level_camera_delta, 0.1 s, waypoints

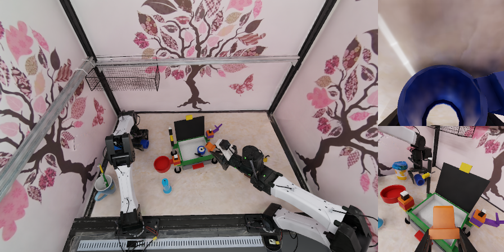R 113 641 392, -72 25 64, 62 -18 77, 34. L -292 857 570, 22 97 -5, 18 1 98, 80. Camera 888, -1 77 64, 100 1 0

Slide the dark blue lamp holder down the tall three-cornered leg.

R501500500500501501466 L500499499500499500460
